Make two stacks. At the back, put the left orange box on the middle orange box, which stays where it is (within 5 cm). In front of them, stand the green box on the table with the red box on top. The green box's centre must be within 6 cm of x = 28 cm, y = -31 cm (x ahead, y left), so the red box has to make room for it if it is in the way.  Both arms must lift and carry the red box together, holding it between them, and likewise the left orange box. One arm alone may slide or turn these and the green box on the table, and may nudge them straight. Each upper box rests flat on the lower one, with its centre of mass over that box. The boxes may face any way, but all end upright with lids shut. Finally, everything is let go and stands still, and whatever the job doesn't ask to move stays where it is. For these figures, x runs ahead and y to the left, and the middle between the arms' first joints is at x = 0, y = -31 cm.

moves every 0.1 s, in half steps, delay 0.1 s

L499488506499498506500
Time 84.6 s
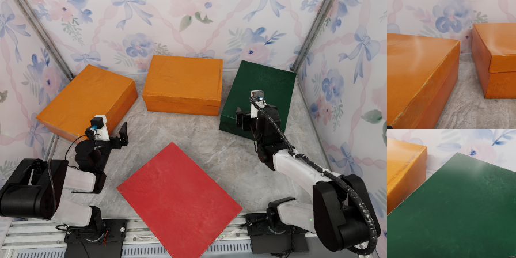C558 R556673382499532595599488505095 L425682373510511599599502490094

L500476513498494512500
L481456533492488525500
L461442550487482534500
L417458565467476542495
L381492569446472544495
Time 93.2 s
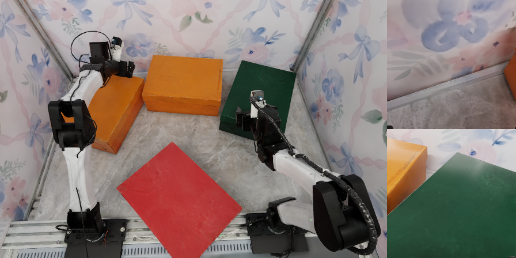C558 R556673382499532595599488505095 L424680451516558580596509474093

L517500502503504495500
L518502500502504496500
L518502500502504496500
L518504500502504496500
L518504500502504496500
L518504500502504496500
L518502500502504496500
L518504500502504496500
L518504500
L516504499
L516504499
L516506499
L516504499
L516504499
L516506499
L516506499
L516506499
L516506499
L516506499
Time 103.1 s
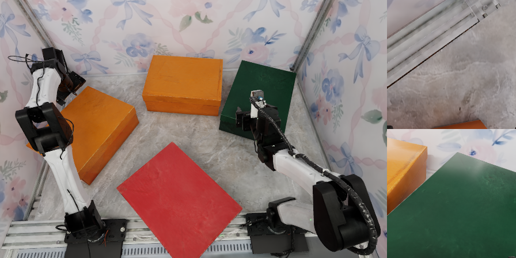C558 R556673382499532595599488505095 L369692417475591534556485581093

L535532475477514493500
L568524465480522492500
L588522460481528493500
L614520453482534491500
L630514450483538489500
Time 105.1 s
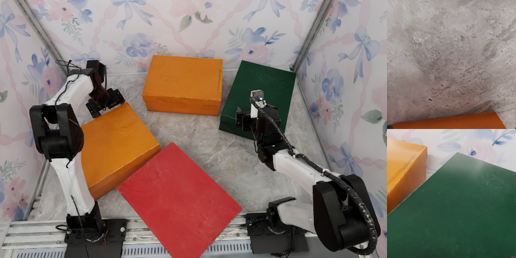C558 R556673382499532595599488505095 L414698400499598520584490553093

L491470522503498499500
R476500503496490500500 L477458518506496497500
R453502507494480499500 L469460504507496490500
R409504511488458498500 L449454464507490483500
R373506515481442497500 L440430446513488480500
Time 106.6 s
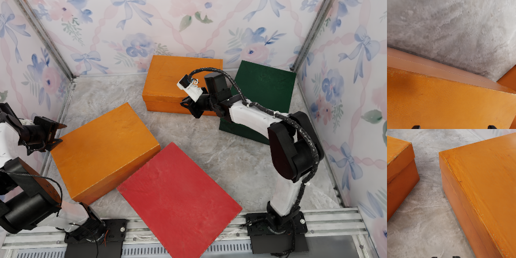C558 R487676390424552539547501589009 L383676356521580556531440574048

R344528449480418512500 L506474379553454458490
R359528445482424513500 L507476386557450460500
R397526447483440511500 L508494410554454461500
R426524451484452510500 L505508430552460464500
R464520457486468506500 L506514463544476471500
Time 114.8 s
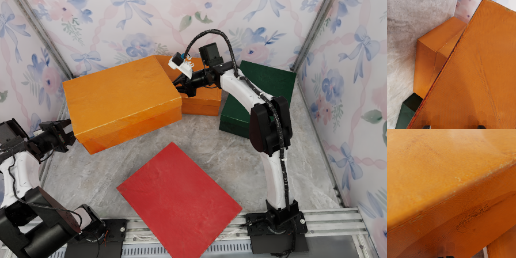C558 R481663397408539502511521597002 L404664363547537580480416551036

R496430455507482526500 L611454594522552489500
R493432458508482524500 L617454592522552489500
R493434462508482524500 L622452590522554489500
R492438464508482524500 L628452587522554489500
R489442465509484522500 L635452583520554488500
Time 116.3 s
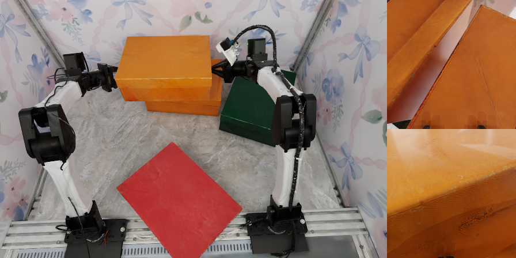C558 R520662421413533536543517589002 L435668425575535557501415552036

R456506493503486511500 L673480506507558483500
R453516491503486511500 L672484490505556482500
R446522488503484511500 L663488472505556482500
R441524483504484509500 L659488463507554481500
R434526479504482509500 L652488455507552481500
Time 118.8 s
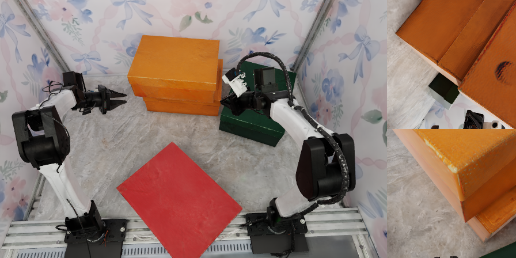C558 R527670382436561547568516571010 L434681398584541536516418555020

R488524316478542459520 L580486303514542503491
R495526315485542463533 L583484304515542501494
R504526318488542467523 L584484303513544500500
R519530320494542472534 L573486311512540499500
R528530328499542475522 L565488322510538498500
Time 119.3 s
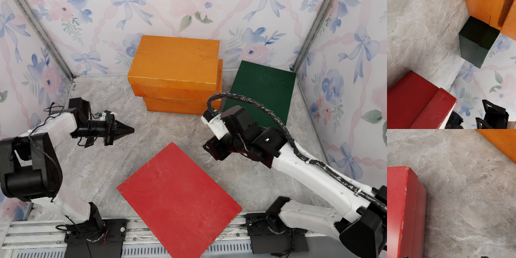C558 R514670338452576543573508568059 L447681360589543518531416545004

R540532332506538480526 L549492361508530497500
R546528341511534488516 L536494395505524496500
R553526350520532497512 L520494440503516495500
R553522359526528507500 L513494466500510496500
R549512375530526520500 L508492480500506496500
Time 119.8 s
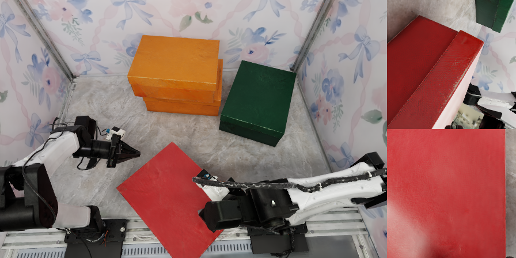C558 R514675292459582539568500573092 L454680339590543507538415536004

R538498387531524532500 L509492482498506495500
R528486420524524540500 L509494482498504495500
R518478444518522543500 L508492484498504495500
R507474490513520536500 L508492484498504495500
R498472517512516529500 L509492487498504495500
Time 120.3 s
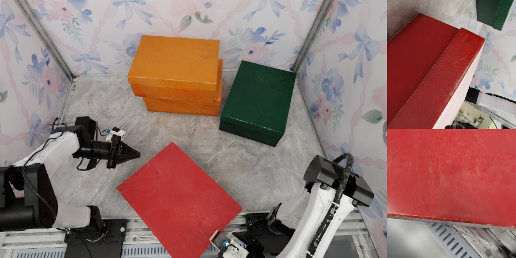C558 R522681263454575548568495573093 L454680338590543506538415535004

R493472530511512522500 L509492487498504495500
R493474530513508518500 L509492487498504495500
R492476528513504514500 L509492487498504495500
R492476528514502512500 L509492487498504495500
R492478525514502512500 L507492486
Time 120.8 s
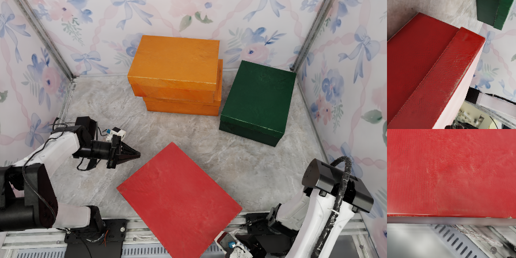C558 R522680263453573550572499569093 L455680338590543505538414535004

R492478525514502512500 L506494489
R492478525514500512500 L504494493
R492478525515500510500 L502496496
R492478525515500510500 L502496496
R492478525515500510500 L502496496
R493480526515500510500 L502496496
R493480526515500510500 L502496496
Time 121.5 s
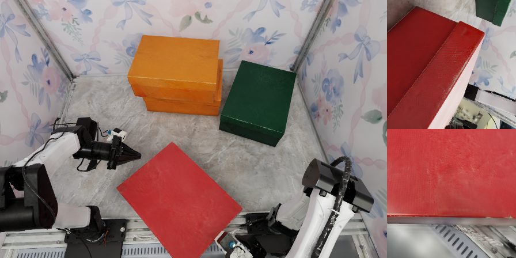C558 R522680263453572551573500569093 L455680337591541504537414535004

R493482523513500509500 L501496498
R493484521512500508500 L502498496
R494484520512500508500
R493486519512500508500
R493486519510500507500
R493486519509500509500
R493486517509500509500
R493486517509500509500
R493486517509500509500
R493486517510500507500
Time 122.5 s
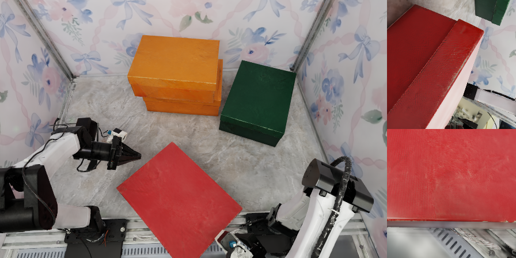C558 R522679264452571552573499569093 L456679337591541504537414535003

R493486517510500507500
R491502518509500509500 L499514502
R490518515509500509500 L500530504
R487548516510500507500 L502554505
R485568515510500507500 L503574511
R483584516509500509500 L504588509
R479588514505498512500 L506590510
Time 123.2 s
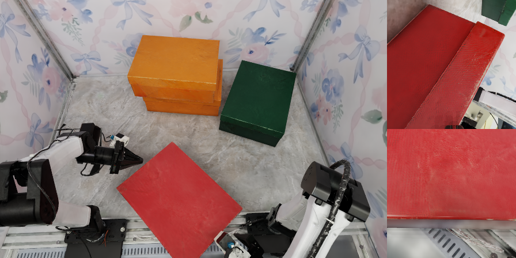C558 R522688265453570554573496568093 L456688335591540503537415537003

R477584518502498513500 L508584506508498502500
R474576520501498512500 L510578503508498502500
R466552527501496512500 L517556498508498502500
R458532532502496513500 L522538493508498502500
R461506532508496515500 L522520489503498499500
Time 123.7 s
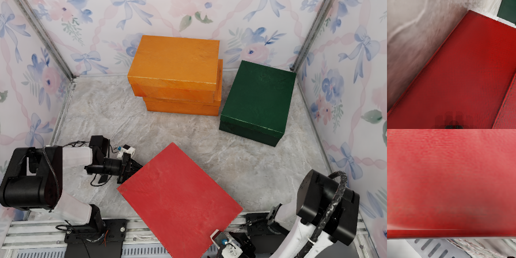C558 R521704269454571554574496567093 L459702331592540502537415537003

R466488527512494515500 L516508486495500497500
R471472539521498520500 L515502467480502494500
R471462548529498526500 L517500450469506491500
R471458548532498526500 L517500441465508489500
R472454551534498526500 L519498438464510488500
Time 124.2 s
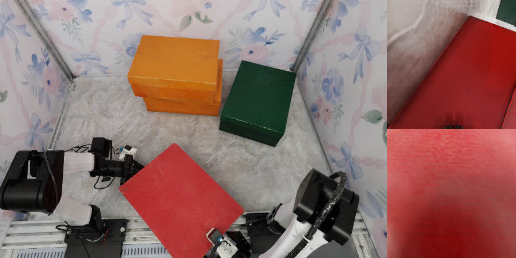C558 R518706269454572552574498568093 L460703332592540505536413534003

R469438551534498529500 L520480440465510484500
R467422551535496532500 L521460443466510483500
R467398551535498532500 L522436444466510483500
R467376551536498530500 L521418446468510483500
R467364551536498530500 L520408448468508483500
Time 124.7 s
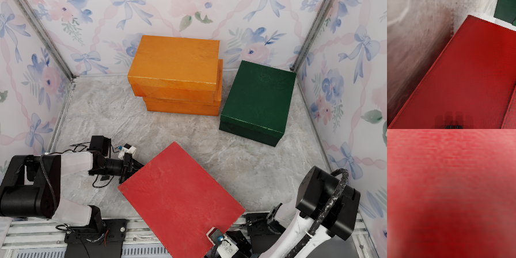C558 R518703269454572551574499568093 L460699332592540505536413533003

R468362553539496529500 L520408449466508483500
R471388557540496527500 L520434449464508482500
R471412557541496526500 L521458450464508483500
R471432557543496527500 L521476450464508482500
R471438557543496527500 L520480452466508483500
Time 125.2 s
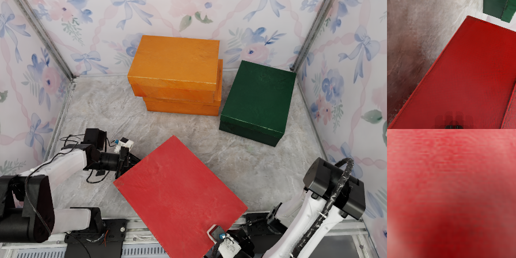C558 R518692268453572550574502567093 L460688332591540505537413533003

R471438557543496527500 L520480452466508483500
R471438557543496527500 L520480452466508483500
R471438557543496527500 L521480450466508483500
R471438557543496527500 L520480452466508483500
R471418557543496527500 L520464452466508483500
R470398559543496527500 L521446455466508483500
R471368564540496527500 L520420461467508481500
R471348568539494529500 L520400465469506482500
R473334578541494530500 L518382473472506481500
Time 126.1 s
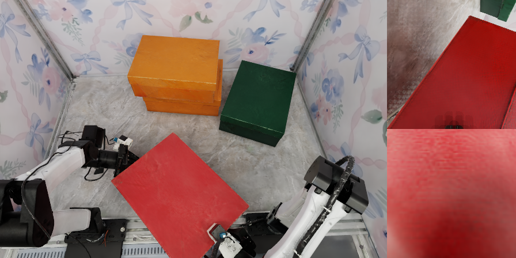C558 R518685269453572550574502567093 L460683332591540504537413534003

R476332585544494527500 L518370478473504482500
R478334594547494527500 L518368487472504481500
R479336602547494527500 L516368490472504481500
R481338610549494528500 L516372495472502481500
R481340614548494529500 L514378498470502480500
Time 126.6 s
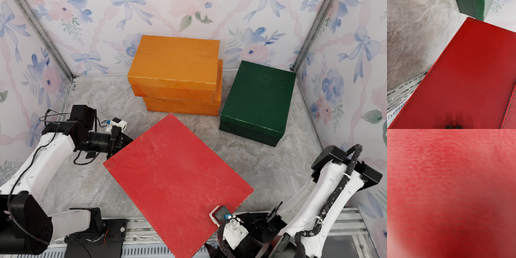C558 R518664275451572548574506567093 L460661338591540507536412531003

R481344619549496532500 L514388503467502481500
R480348620549498532500 L515390506468502479500
R479358620548500534500 L518400505468502479500
R477368614546500533500 L519408503468502479500
R473380605543502534500 L522418498469504477500
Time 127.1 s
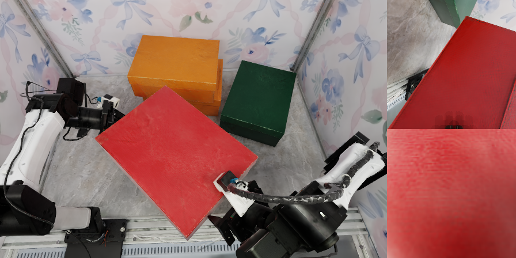C558 R519647289446570547570505571093 L458643349591540512534412532003

R468386596536502535500 L524426492468506479500
R463390589531502536500 L526432489468506479500
R456392585528502537500 L526432489471506478500
R449390586526502541500 L527438487471506478500
R444386586526500545500 L528442490471508478500
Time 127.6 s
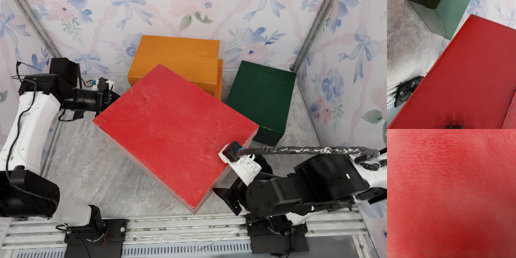C558 R522638303443566549565500576093 L457634358591539516532411533003

R440382586527498548500 L530446491471508478500
R436376589530496551500 L531450489471508478500
R435374590531494552500 L531452489473508477500
R432370596535490554500 L530454491475508478500
R432368605538488553500 L530456498475508478500
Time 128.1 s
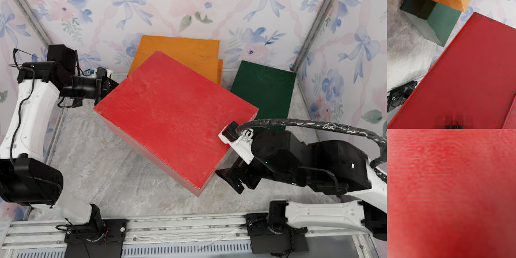C558 R524636314443568546562499579093 L456630366591538518530412536003

R433368612543486552500 L529458504478508477500
R433376625545484548500 L529462513480508478500
R436386636547480545500 L530466520484508478500
R439392648549476541500 L533468533487508477500
R440394658551472540500 L534468538491508478500
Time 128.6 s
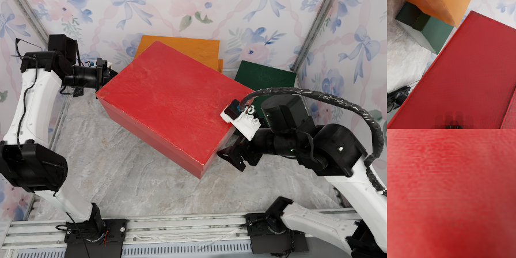C558 R525635327439568541558504581093 L455629376590538521528412540003

R442396664555472537500 L539470543494508477500
R444400665557470538500 L541470542497510476500
R446400661559468538500 L547470540499512475500
R448400662559468538500 L551468540502514474500
R447400659560468536500 L557468538505516473500
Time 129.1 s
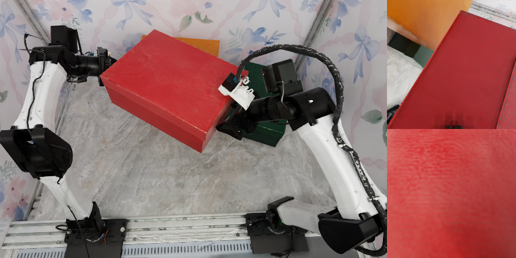C558 R525638349435568533552509585093 L452631393589535529523411539003

R446402657559466538500 L562466537508518472500
R446404652558466537500 L570462534510522472500
R444406647557466538500 L576460532514524473500
R442412641554466539500 L581456531516526474500
R440420633548464538500 L587452527517530475500
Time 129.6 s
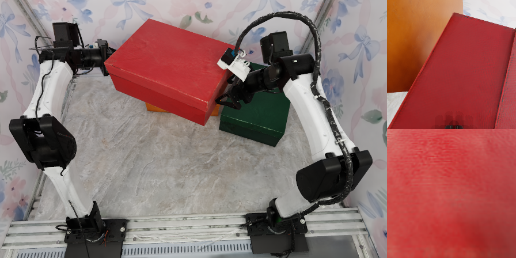C558 R525638373430564530545507589093 L448634411586530541516408534003

R439424631545464539500 L594450526517532475500
R436432623541464539500 L601450523516534477500
R436446606534464538500 L608454513514536478500
R434458592529466535500 L614458507513538480500
R433466573525466533500 L618464494512540481500
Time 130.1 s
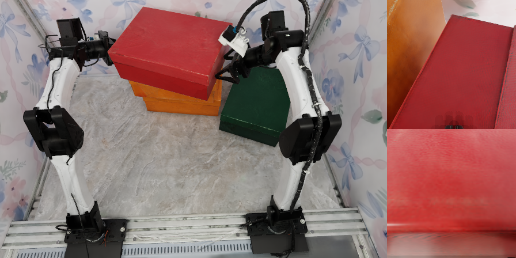C558 R525636398422555530537501593093 L445636428582525551511405530003

R432474557523468530500 L623466485513544484500
R432480539519470528500 L627472473513546484500
R430486527518472525500 L630474466512546486500
R431488512515474523500 L631480455510546485500
R429486506517474524500 L633480452512548486500
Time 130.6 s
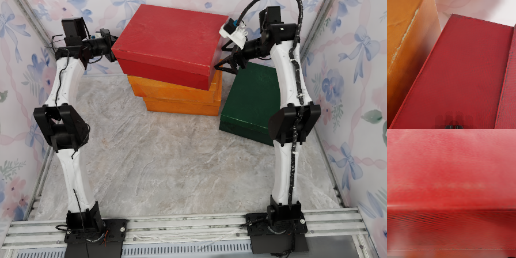C558 R525640410418550528532500595093 L444640437580524554508405529003

R430482500518476523500 L632480449512548486500
R429482497519476524500 L634482446511548488500
R429474493521476524500 L632486445511548488500
R430454491528476524500 L633488443509548487500
R431464489524478519500 L633492443506548488500
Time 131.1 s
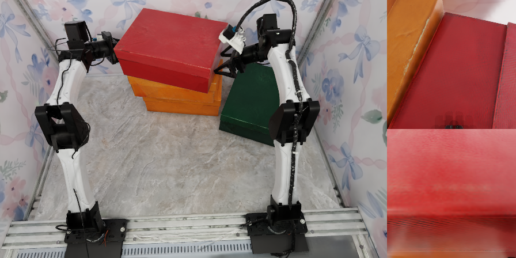C558 R525647412417550525532504595093 L444643438580522555508404528003

R431474489520478517500 L632506440499546488500
R435482491519480516500 L626514444497544489500
R439490491515482515500 L619522449494540490500
R439488491515482515500 L619522449489540490500
R438488490514482512500 L620522447489540490500
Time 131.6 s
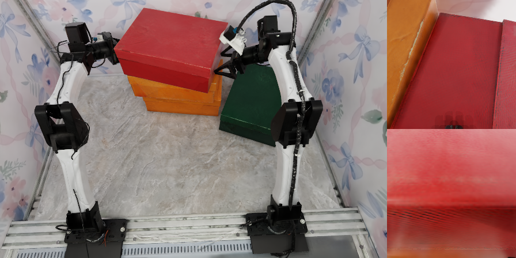C558 R525647412416548527532502595093 L444643438581520555508403523003

R438486490512482511500 L620520447488540489500
R438486490512482511500 L620520447488540489500
R438486490512482511500 L620520447487540491500
R438486490512482511500 L620520447487540491500
R438486490512482511500 L620520447487540491500
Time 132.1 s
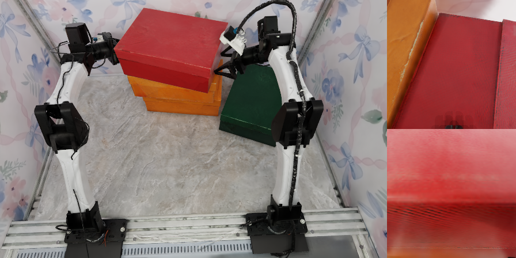C558 R525647412416547527532502595093 L444643438581519556508403523003

R438486490512482511500 L620520447487540491500
R454492494509486509500 L593524465488530494500
R470496498506492505500 L564528481488518496500
R488502501504496502500 L532532499489506499500
R505506503503500499500 L502536514490496502500
R520504497 L489532517491496500500
R533500492 L477522522
R546502503498508499500 L455518522499496502500
R555502515496516498500 L434514520504494502500
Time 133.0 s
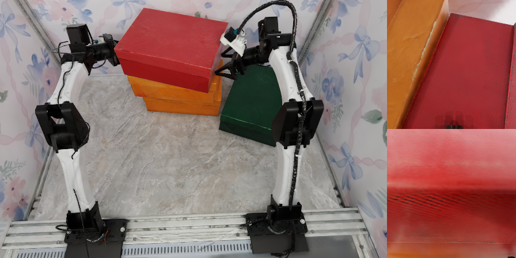C558 R526648412417548527531502595093 L444645438581522554507404528003

R576510540493532496500 L436512501504494502500
R594520558490546493500 L446508488505496503500
R614534580487564491500 L468506488505498503500
R628540591486574488500 L484480492512498504500
R635540599488582489500 L489456499518498505500
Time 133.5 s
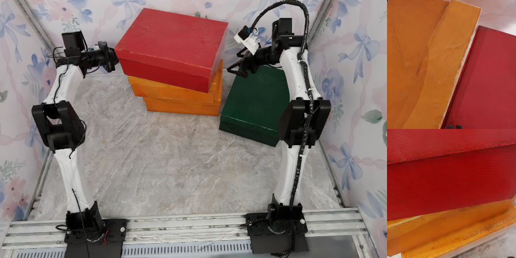C558 R542653420427554541552507585093 L437653437582525552506406535003

R640536604491586491500 L487452502520496506500
R644548604492590494500 L487458504518496505500
R651562605494594495500 L486464506516496504500
R654570602496596495500 L486466506516496504500
R658570600499598497500 L486466506516496504500
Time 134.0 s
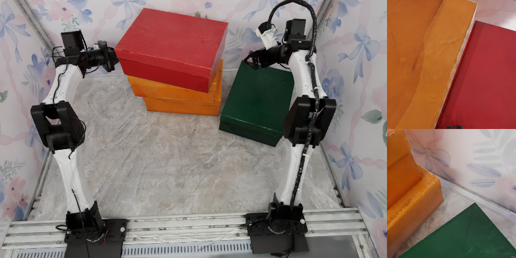C558 R566661436458562566587507549093 L438652436582524552507406533003

R663566594506602497500 L485466508516494504500
R665558590513604498500 L485466508515494506500
R659540580521600495500 L485466508515494506500
R650528571527594496500 L485464508516494504500
R624512556527578496500 L485464508516494504500
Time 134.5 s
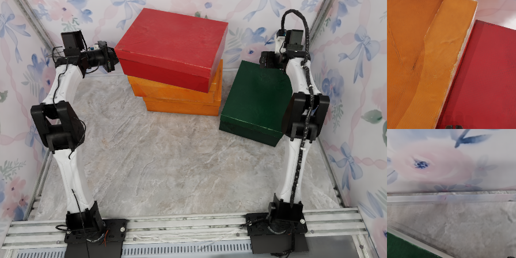C558 R590679450501566575600504495093 L438652436582524552507406533003

R603498544527562496500 L485464508516494504500
R572482531524542497500 L485464508516494504500
R550474521522528498500 L485464508516494504500
R535472516518518496500 L485464508516494504500
R528476515515514497500 L485466508513494505500
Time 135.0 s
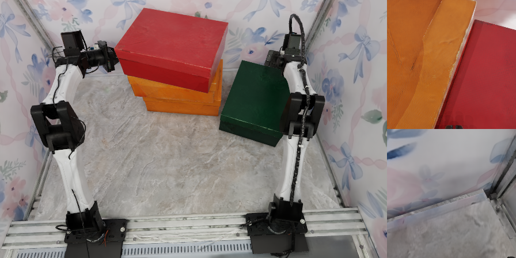C558 R602683455522562575595504469093 L438651436582523552507405532003

R525480513514510498500 L485476508510494503500
R523480512513510498500 L487490507505496503500
R523482512513508498500 L491496509
R521482511513508498500 L492496507
R521482511513508498500 L492496507
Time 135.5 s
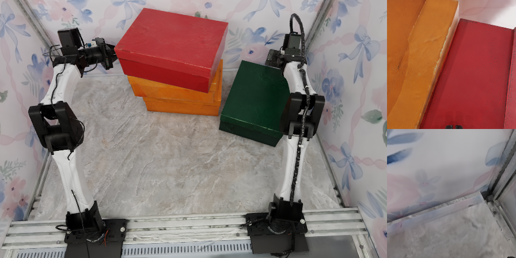C558 R603682455524561576594504467093 L437648436582522553507404528003

R521482511513508498500 L492496507
R521484511513508498500 L492498507
R521484511512508499500 L492498507
R520484508510508498500 L492498507
R520486508510508498500 L494498508
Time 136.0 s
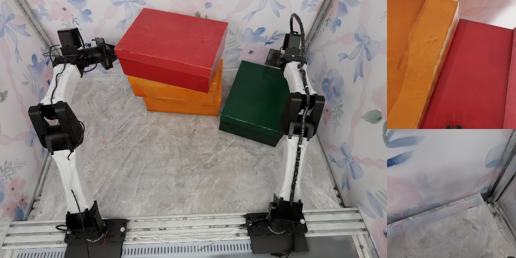C558 R603682455524560576594504467093 L437647436582522553507404528003

R520486508510508498500 L494498508
R520486508510508498500 L494498508
R520486508510508498500 L494500508
R520486508510508498500 L494502508
R519486507510506498500 L494502508
R517490507507504499500 L494504508
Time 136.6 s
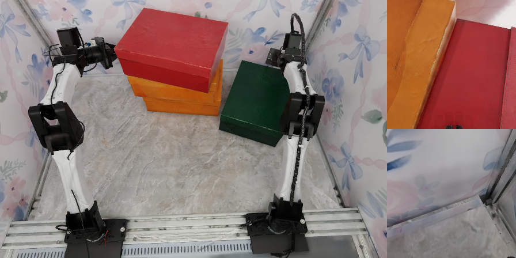C558 R603681456525559577594504466093 L437647436582521554507404527003

R510496503 L495504506
R504502502 L494504508
L495504506
L495504506
L494504508
R502520501495502497500 L495492522510496503500
R504538500489502494500 L494480537521496504500
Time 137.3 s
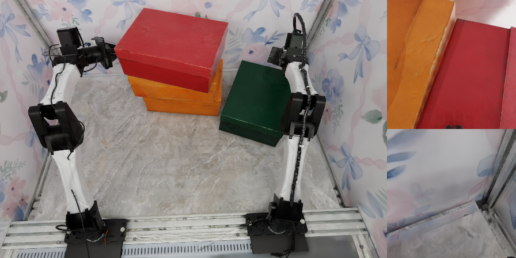C558 R605680456527557578593505464093 L437646436582521554508404526003

R507560499487502495500 L505476547527496505500
R506574497483500493500 L514492550525498504500
R495614457463504501500 L515524541511498501500
R487648421445506505500 L512542533
R490616402444514512500 L511544526
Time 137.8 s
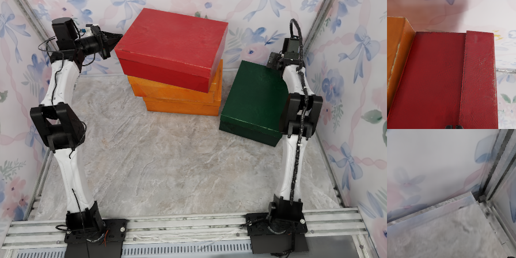C558 R607688457530559575592501462093 L436636440580514558510401509003

R495598380441522519500 L511542522
R496588360437528526500 L510540521
R498578348435532529500 L510542521494500499500
R495576340435532534500 L510542521494500499500
R494574333435532534500 L510542521494500499500
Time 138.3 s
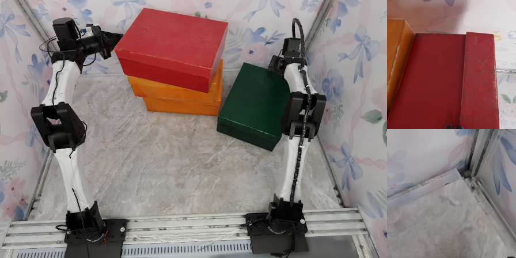C558 R607689446534569563588500453093 L436637441580513558510401508003

R493570327437534535500 L510542519494500499500
R487568324437532535500 L510542519494500499500
R481566324439532536500 L510542519494500499500
R477566323440532537500 L510542519494500499500
R469564322441532539500 L510542519494500499500
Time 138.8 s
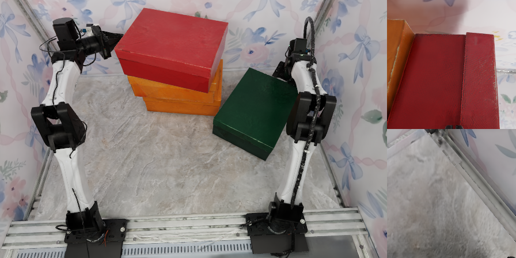C558 R609688428534582545579502438093 L436637441580513558510401508003

R461560324443532540500 L509538518492500498500
R452556327444532543500 L506530514494498499500
R443552331446532544500 L505524512
R434544335449532546500 L505522512
R430534340451532547500 L506522510
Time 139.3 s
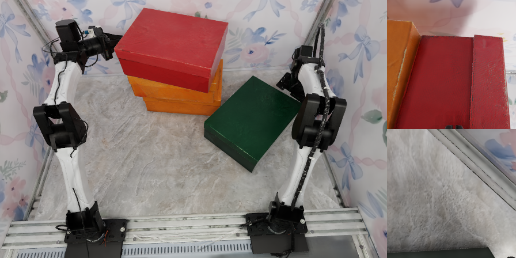C558 R608691407527593525566501425093 L437639442580514558510401510003

R425520349457530548500 L506522510
R425508358463530546500 L506522510
R425494367468530544500 L506522510
R427482376474530541500 L506522510
R423478383478532538500 L506522510
